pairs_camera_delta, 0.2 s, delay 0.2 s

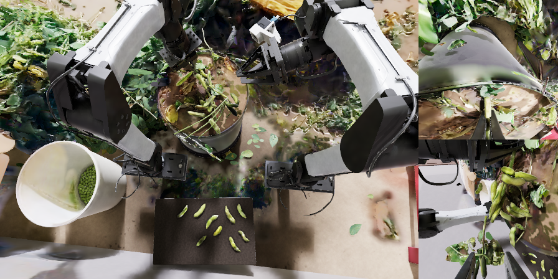R 81 -148 529, -89 28 35, 41 20 89, 33. L -51 -214 662, 26 26 93, 80 -60 -6, 5. Camera 927, -6 -23 -97

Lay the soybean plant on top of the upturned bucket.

R: position x=+3 y=-1 z=-9 rotation rx=-0.3 ry=-2.4 rz=+1.7 grip=+1 | L: rotation rx=+0.0 ry=+0.0 rz=+0.1 grip=-5
